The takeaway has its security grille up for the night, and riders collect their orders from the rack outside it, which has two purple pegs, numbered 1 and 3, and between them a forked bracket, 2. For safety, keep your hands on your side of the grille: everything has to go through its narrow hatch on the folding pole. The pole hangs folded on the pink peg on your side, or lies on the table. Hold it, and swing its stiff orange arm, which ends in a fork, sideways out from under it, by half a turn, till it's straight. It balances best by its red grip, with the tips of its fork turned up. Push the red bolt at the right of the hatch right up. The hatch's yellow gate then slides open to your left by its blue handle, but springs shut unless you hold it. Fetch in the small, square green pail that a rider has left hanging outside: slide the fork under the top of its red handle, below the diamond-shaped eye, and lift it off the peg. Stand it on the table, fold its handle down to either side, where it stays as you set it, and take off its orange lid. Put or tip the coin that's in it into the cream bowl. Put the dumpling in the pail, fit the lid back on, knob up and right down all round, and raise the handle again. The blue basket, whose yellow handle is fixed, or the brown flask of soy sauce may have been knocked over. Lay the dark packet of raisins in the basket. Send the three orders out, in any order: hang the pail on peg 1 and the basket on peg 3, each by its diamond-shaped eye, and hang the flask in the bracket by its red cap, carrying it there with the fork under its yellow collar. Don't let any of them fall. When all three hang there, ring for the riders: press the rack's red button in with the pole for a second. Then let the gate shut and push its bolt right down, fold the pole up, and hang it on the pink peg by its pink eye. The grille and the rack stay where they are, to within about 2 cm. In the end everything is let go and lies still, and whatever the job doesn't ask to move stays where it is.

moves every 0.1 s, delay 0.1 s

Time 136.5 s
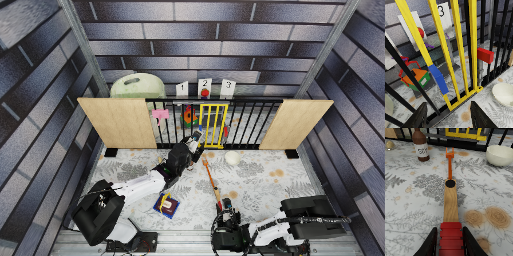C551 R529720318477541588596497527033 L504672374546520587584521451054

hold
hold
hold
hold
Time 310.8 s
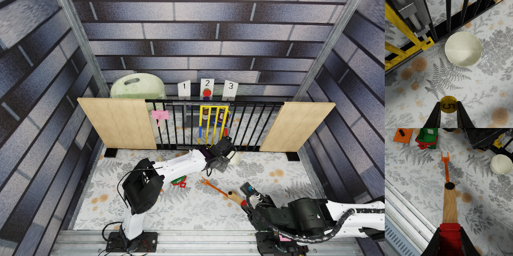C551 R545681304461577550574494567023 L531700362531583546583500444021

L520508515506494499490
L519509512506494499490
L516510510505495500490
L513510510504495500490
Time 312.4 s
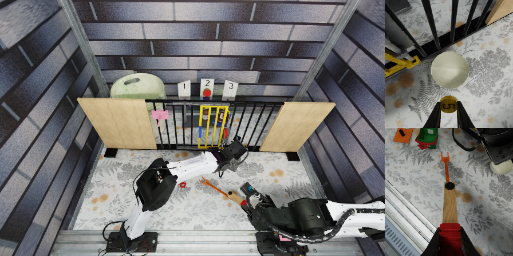C551 R545681304461577550574494567023 L543701365531578554587499450021

L500501502
L500498502
hold
hold
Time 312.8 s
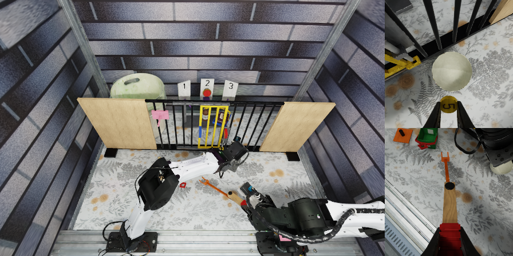C551 R545681304461577550574494567023 L543702366530578555587501451021

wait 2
L512497514508501495490
L525496528516501489490
L527506532518501489490
L521521530515501492490
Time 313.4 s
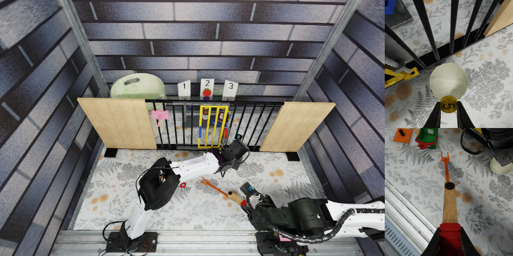C551 R545681304461577550574494567023 L549700372537568563587498451021

L511532519510501497490
L506533513506501498490
L500533507503500500490
L496534504501500502490
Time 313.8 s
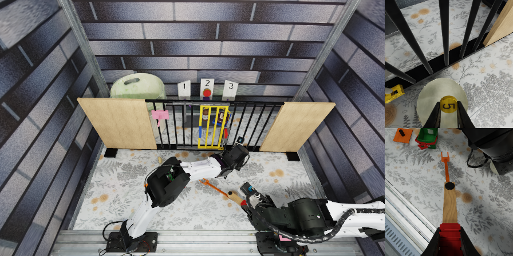C551 R545681304461577550574494567023 L553708375540563566586499449021

L494527503
L493520502
L494513502
L494510502
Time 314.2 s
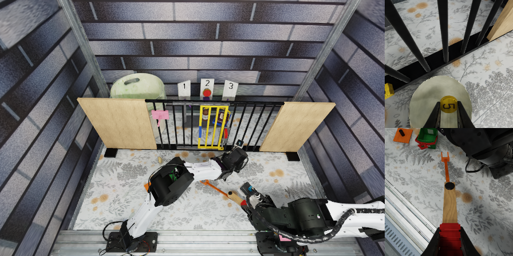C551 R545681304461577550574494567023 L553713375540563567586499449021

L493510502500500502514
L493511501500500502514
L493511501500500502512
L495507501
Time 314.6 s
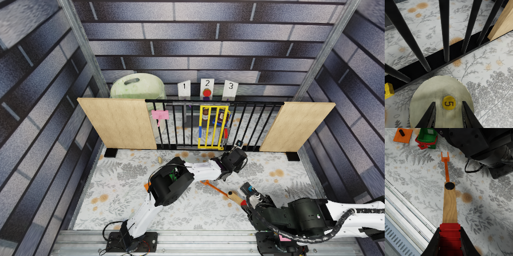C551 R545681304461577550574494567023 L552715375540563567586500449033

L498503501
hold
L497488499499499502500
L495475497498499504500
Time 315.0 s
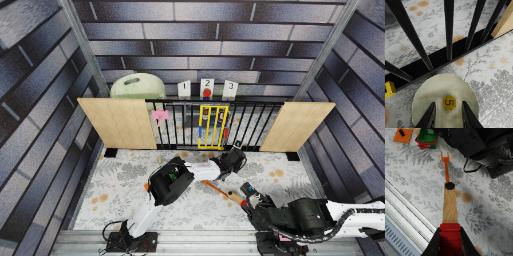C551 R545681304461577550574494567023 L551715376539563567586500449033

L496460495499498502500
L499442494501497497500
L494439487502495495520
L488441480502494493520
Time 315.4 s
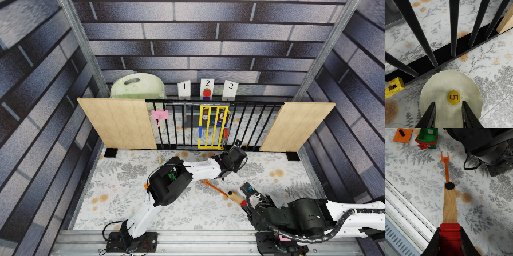C551 R545681304461577550574494567023 L549713375534566566587504451037

L475455475501491494511
L463474470499490496500
L448489475497487498500
L439492484497484498500
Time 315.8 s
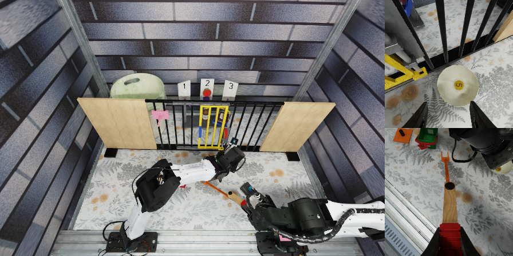C551 R545681304461577550574494567023 L541704369531565570590502457052

L434489490498482497500
L431485495499481496500
L428485499499480496500
L429487499499481497500
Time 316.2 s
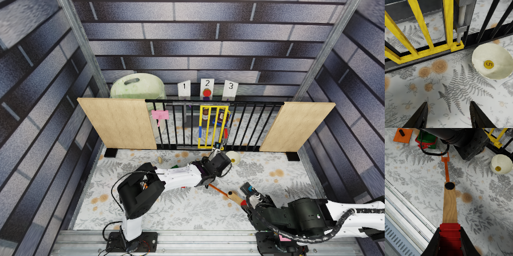C551 R545681304461577550574494567023 L520705365519568571596503472052

L432489499499482497500
L433492499498483498500
L435493501498484498500
L436493503498484498500
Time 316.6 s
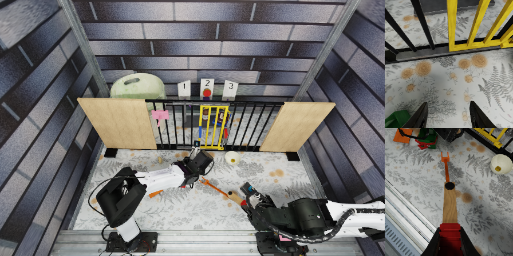C551 R545681304461577550574494567023 L498705366506569572599502489052

L439494505498485498500
L442495506498486498500
L444496507498486498500
L445497507498487498500
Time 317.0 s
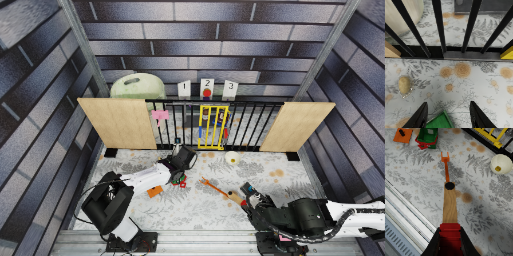C551 R545681304461577550574494567023 L477705369493570572600502508052

L445497506497488498500
L445497506498488498500
L466495502498493498500
L487495498
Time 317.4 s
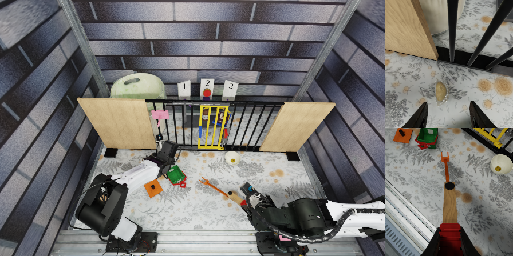C551 R545681304461577550574494567023 L457706373480571568597503526052

L503493496500502497500
L506493495500503497500
L506493495500503498500
L505493495500503498500
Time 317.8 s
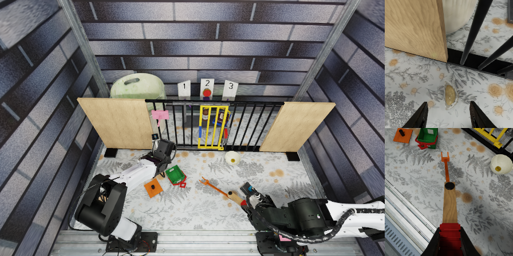C551 R545681304461577550574494567023 L454707373479571567596502528052

L504494496
L503497497
L502501497
L501502498
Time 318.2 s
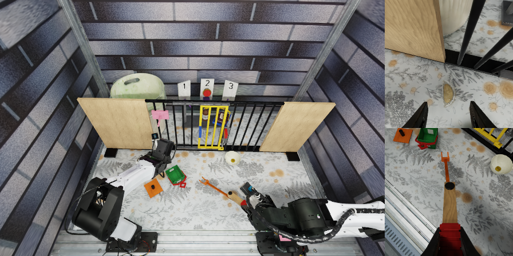C551 R545681304461577550574494567023 L455705373481571567597501526052

hold
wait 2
L499508506502496499500
L498516511504493498500
L498525513503492499500
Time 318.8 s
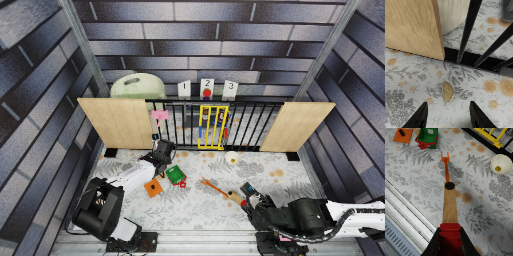C551 R545681304461577550574494567023 L455706373482572567597501526052

L496530513502492500500
L496520511502493500500
L496515511503494499500
L495512511504495499500
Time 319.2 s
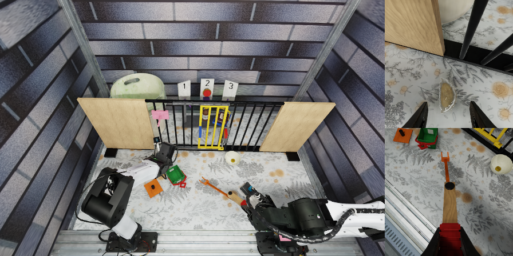C551 R545681304461577550574494567023 L455714374479573565596501529052

L494514510503495500500
L494513507502495501500
L494510508502496501500
L494509508502496500500
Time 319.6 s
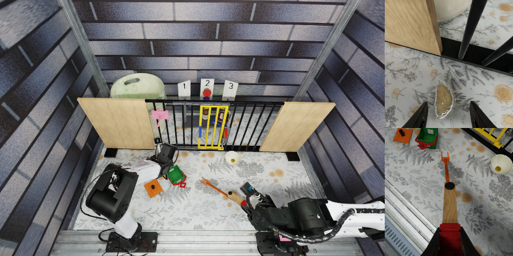C551 R545681304461577550574494567023 L456718375479573565596501529052

L493511507502496500500
L492513506501496501500
L491513506501496501500
L492510506501496501500
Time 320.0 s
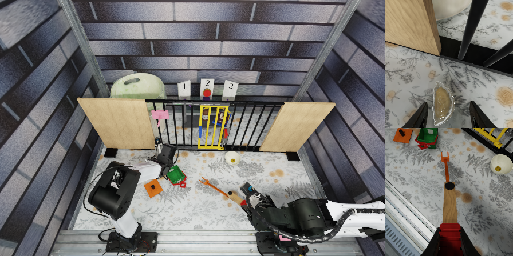C551 R545681304461577550574494567023 L456720376479572566595501530052

L492507506501496501500
L493505505501496501500
L493504504501496501500
L493504504501496501500
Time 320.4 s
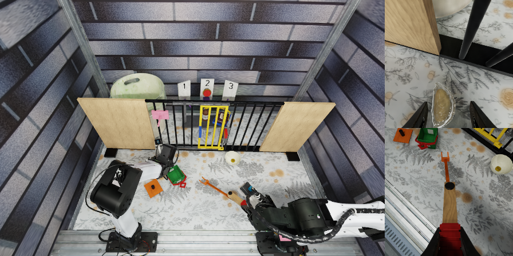C551 R545681304461577550574494567023 L456721377479572566595501530052

L493504504501496501500
L493503504501497501500
L495500503
L498498503
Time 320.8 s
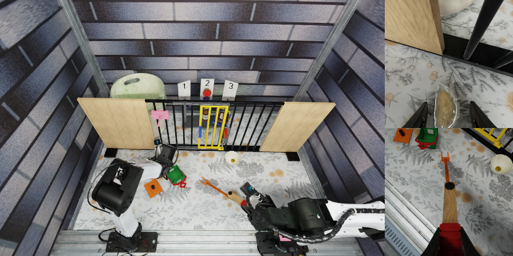C551 R545681304461577550574494567023 L454723377477572565595502532052

L500499502
hold
hold
L501500500500500499495
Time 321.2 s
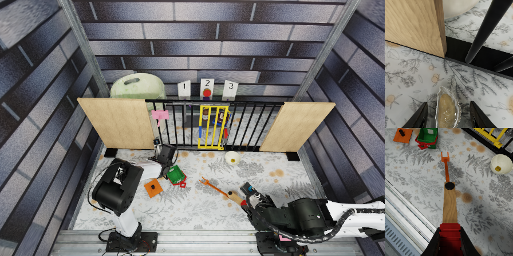C551 R545681304461577550574494567023 L454722378476572566594501533052

L501499500500500499495
L501499500500500500494
L501499500500500500494
L501499500500500500494
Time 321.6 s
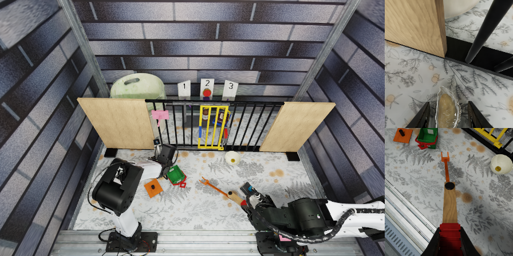C551 R545681304461577550574494567023 L454722378476572566594501533046

L501499500500500500494
L501499500500500500494
L501499500500500500494
L501499500500500500494
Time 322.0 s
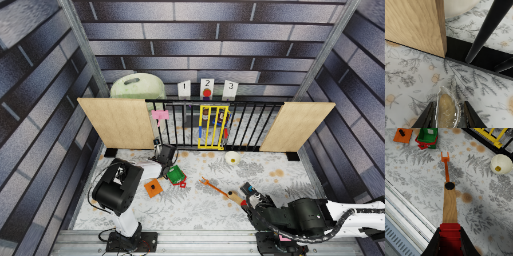C551 R545681304461577550574494567023 L454722378476572566594501533037

L500499500500500500494
L500500500500500500494
L500499500500500500494
L501499500500501500494
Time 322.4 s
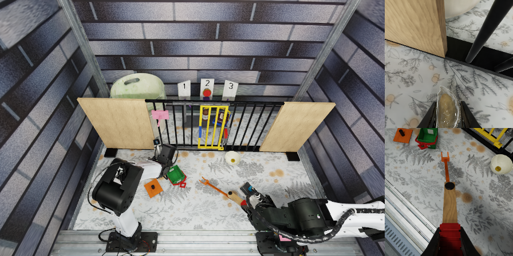C551 R545681304461577550574494567023 L454722377476572566594501534029

L501499500500501500494
L500499501500501500494
L501499501500501500494
L501499500500500500494
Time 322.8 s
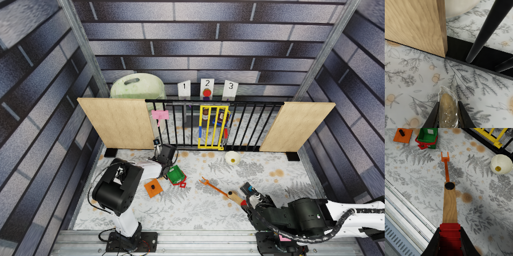C551 R545681304461577550574494567023 L453722377476572565594501534022

L501499500500500500495
L501499501500500500495
L500500501500500500507
hold
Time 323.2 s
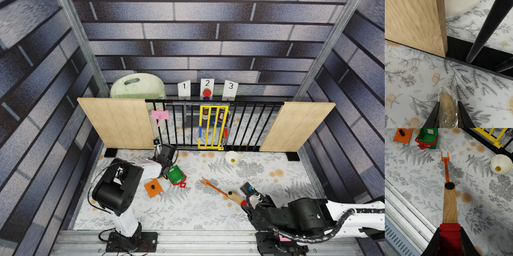C551 R545681304461577550574494567023 L454722378476572565594501534022

hold
hold
L497493493496499500500
L494485487493498501500
L497477479491495499500
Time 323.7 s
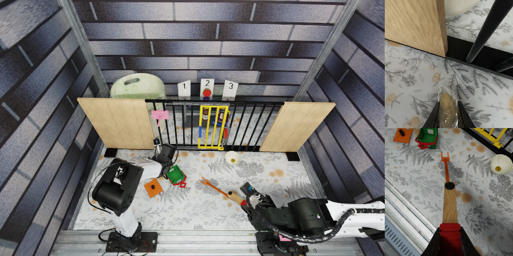C551 R545681304461577550574494567023 L453722377475573564594503534022

L500471475491491497500
L509476467488489495500
L516483459484487494500
L515491459484488495500
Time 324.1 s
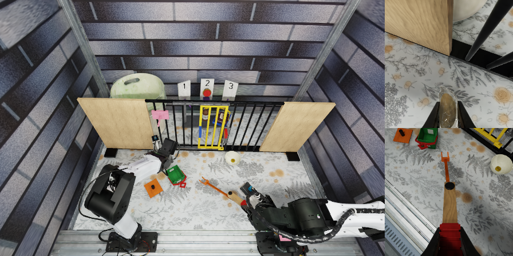C551 R545681304461577550574494567023 L457712372474579556591501541022

L517493458484488495500
L519494459485489494500
L523493462485490494500
L516497469488491495500
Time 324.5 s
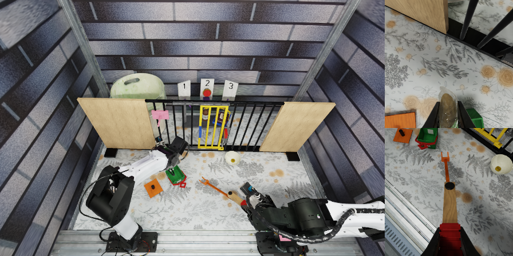C551 R545681304461577550574494567023 L465707363475586546588500548022

L512501473488492496500
L510505475489494498500
L512504478490495498500
L512502482491496498500
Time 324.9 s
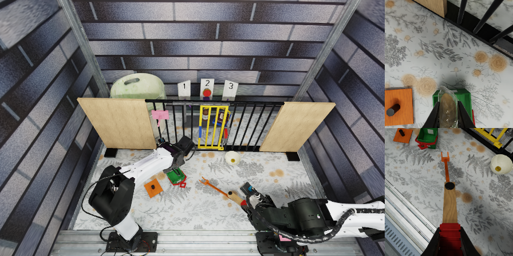C551 R545681304461577550574494567023 L470705359477589539585499552022

L508502484492497499500
L506503486493497499500
L505504485493498500500
L506503486493498500500
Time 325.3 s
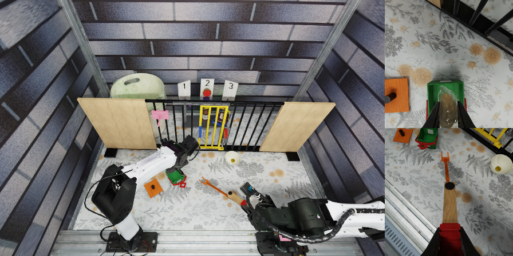C551 R545681304461577550574494567023 L473703357479591537584498554022

L506503488494498500500
L505503489494498500500
L502504489494498500500
L499505490495499501500
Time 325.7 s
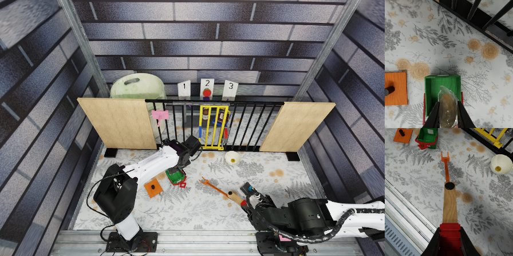C551 R545681304461577550574494567023 L476703356480592535583498555022

L498506491495499501500
L498506492496500501500
L498506492496500501500
L498506492496500502500
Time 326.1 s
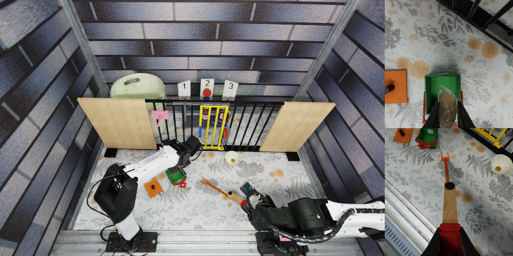C551 R545681304461577550574494567023 L476703356480592534583498556022

L498505493496500502500
L498505494497500502500
L499504496
L499502498
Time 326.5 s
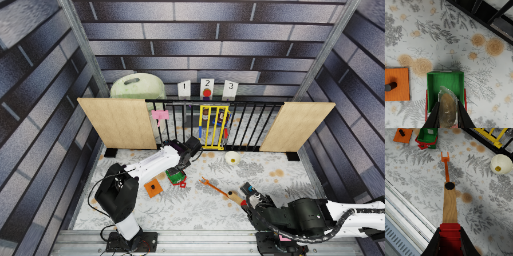C551 R545681304461577550574494567023 L476704354479593531583500556022

hold
hold
hold
hold
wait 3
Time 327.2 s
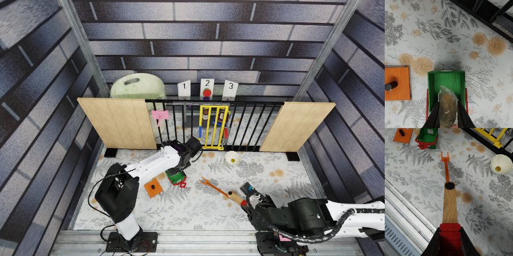C551 R545681304461577550574494567023 L476704354478593531583501556022

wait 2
L502505500501499499490
L504510500502499498490
L505515498
L506515498
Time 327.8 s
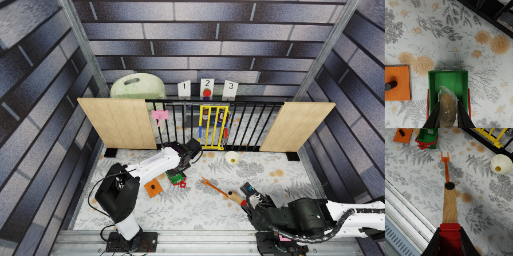C551 R545681304461577550574494567023 L475706353478593530583502556021

L506515501
L506514503502500498490
L505515505
L504515505
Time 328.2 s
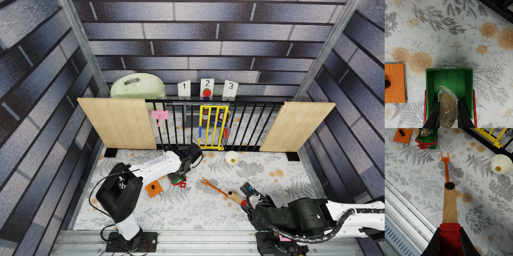C551 R545681304461577550574494567023 L476712351478593530583501556021

L504515504
L504515504
L503515503
L502516501501500500490
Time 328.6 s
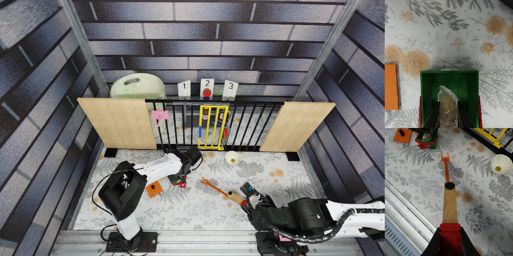C551 R545681304461577550574494567023 L476717351478593530583502556021

L501515500
L500514500
L500514500
L500515500
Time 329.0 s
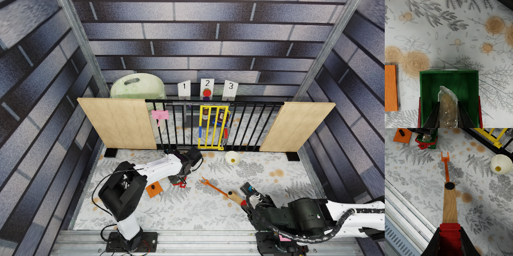C551 R545681304461577550574494567023 L476717351478592531583501556021

L501514500499499499516
L501514500499499499516
L501512500498500499512
L502503503
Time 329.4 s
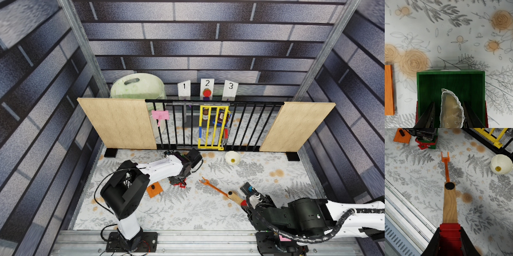C551 R545681304461577550574494567023 L476721350477593530583503556036

L502499503
L502499502
L497487497499500501500
L493476493497500503500
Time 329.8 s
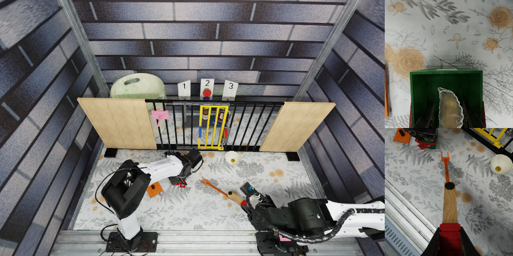C551 R545681304461577550574494567023 L476721351479593530583501556036

L494465495498500503500
L498455499
L499452501502501499500
L498454502503502499500
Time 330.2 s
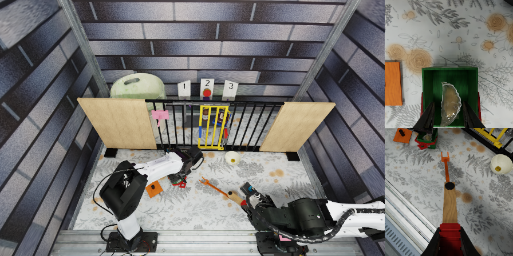C551 R545681304461577550574494567023 L476714351477593528583503556036

L483466492503502500505
L470477483502502501505
L469485483
L464492480500501503500
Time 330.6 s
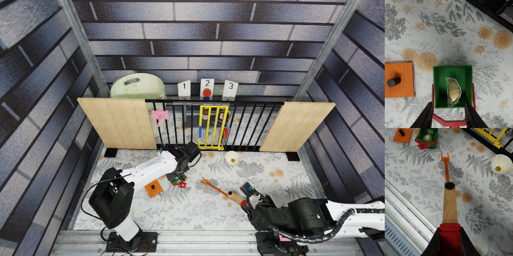C551 R545681304461577550574494567023 L473705348480593532584500555040

L466496482500502503500
L464498480501502503500
L474494488502502502500
L480493491502501501500
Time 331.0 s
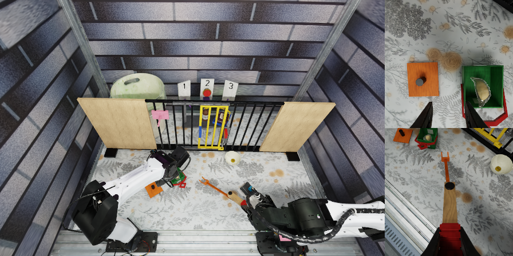C551 R545681304461577550574494567023 L463705342478593531583502555040

L482495493
L480497491502500502500
L482496492
L485496494
